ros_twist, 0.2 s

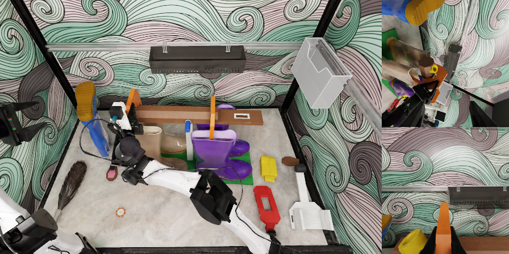R 395 155 374, 96 -4 27, -4 -100 0, 14. L 285 372 457, 82 -43 -37, 44 7 89, 57. Camera -127 -56 888, 64 1 -77, 0 -100 -1

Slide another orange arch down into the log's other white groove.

right_twist: {linear: {x: 0.000, y: -0.003, z: -0.014}, angular: {x: 0.00, y: -0.02, z: -0.01}}
right_gripper: {position: 0.000}
left_twist: {linear: {x: 0.000, y: 0.000, z: 0.000}, angular: {x: 0.00, y: 0.00, z: 0.00}}
left_gripper: {position: 0.058}
